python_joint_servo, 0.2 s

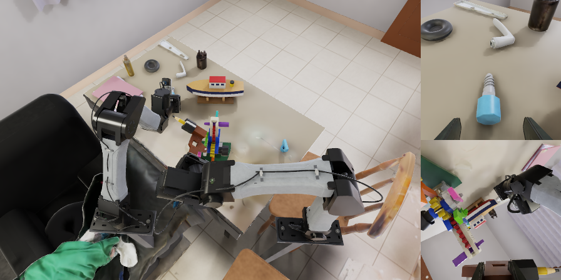R joints 90 98 86 -52 53 -78, 137 75 230, 80 25 -54, 12 82 56, 23. L joints -13 126 59 43 -11 -5, 537 218 34, 91 -1 -40, -2 -100 -1, 59. Camera -189 0 857, 53 3 -85, 5 -100 -1
right.servo_j([1.565, 1.718, 1.495, -0.908, 0.931, -1.369])
right.gripper.move(0.023)
left.servo_j([-0.229, 2.201, 1.028, 0.750, -0.197, -0.082])
left.gripper.move(0.059)

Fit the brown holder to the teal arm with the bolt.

right.gripper.move(0.000)
left.servo_j([-0.219, 2.231, 1.061, 0.730, -0.193, -0.076])
left.gripper.move(0.060)
